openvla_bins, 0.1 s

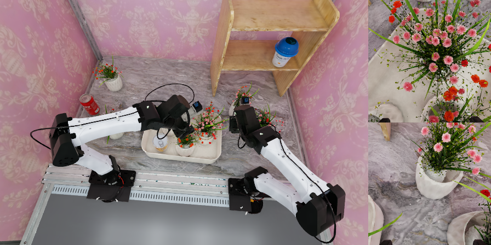R 249 -14 861, 12 -31 94, 99 -2 -13, 66. L 17 8 812, 51 10 85, 48 79 -38, 65. Camera 902, 1 -49 -87

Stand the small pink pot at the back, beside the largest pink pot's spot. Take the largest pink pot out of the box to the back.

130 127 131 130 128 130 183 128 128 128 128 128 128 184
